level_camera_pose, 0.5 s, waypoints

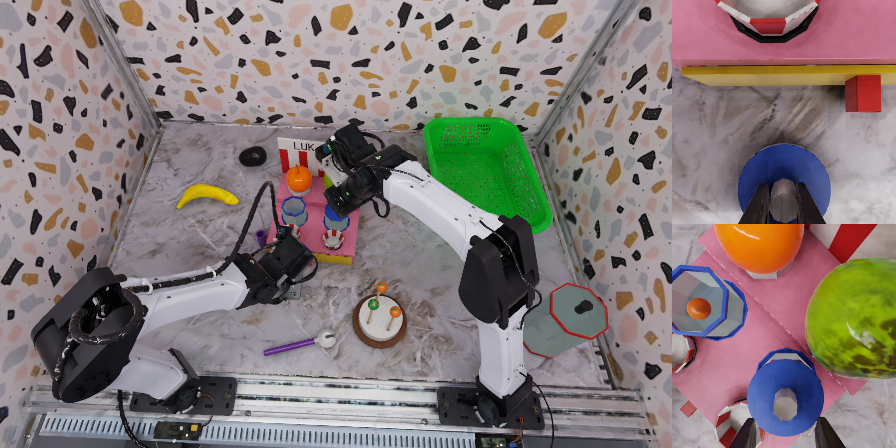R 22 705 493, -26 90 34, 79 0 62, 35. L -102 807 350, 6 89 45, 99 0 -12, 16. Camera 843, 2 85 53, 100 -2 0
R506676373474590534579500562035 L475702337506589545599500488016

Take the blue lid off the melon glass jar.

R505676374473590535579500562035 L474703336506589545599500487009
